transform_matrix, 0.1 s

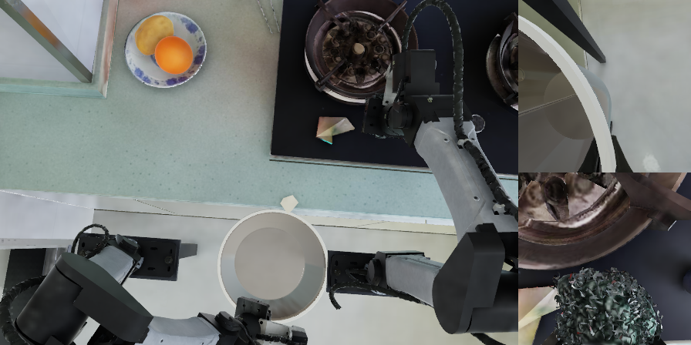R 309 -238 66, 28 -1 -96, -7 -100 -1, 53. L -104 -34 -38, 10 -39 -91, -98 10 -15, 12. Camera 49 -9 816, 18 1 -98, 7 -100 0
right matrix: 0.957 -0.066 0.283 0.309 -0.067 -0.998 -0.007 -0.238 0.283 -0.012 -0.959 0.066; gripper: 0.053
left matrix: -0.151 -0.983 0.103 -0.104 -0.915 0.099 -0.392 -0.034 0.375 -0.154 -0.914 -0.038; gripper: 0.012

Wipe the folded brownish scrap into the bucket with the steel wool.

right matrix: 0.957 -0.070 0.283 0.308 -0.067 -0.998 -0.020 -0.240 0.284 0.000 -0.959 0.066; gripper: 0.049
left matrix: -0.152 -0.983 0.103 -0.104 -0.914 0.101 -0.393 -0.034 0.376 -0.154 -0.914 -0.038; gripper: 0.000
